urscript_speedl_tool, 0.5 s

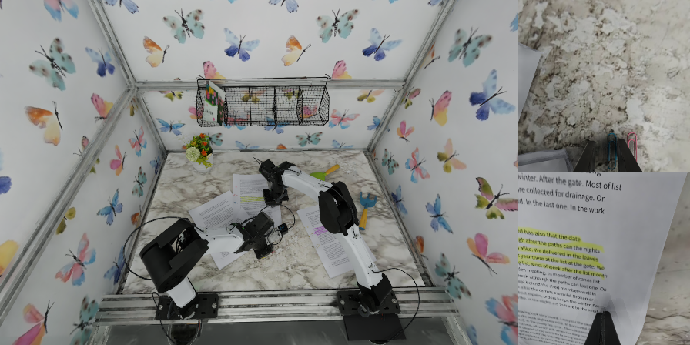R 67 853 510, -10 99 1, 98 10 17, 3. L 45 854 324, 45 87 19, 37 1 -93, 20. Camera 873, 0 77 63, 100 0 0

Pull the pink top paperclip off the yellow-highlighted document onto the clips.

speedl(in_tool([-0.001, -0.001, 0.000, -0.01, -0.01, 0.00]), a=5) # right
rq_move(251) # right
speedl(in_tool([0.000, 0.000, 0.000, 0.00, 0.00, 0.00]), a=5) # left
rq_move(200) # left
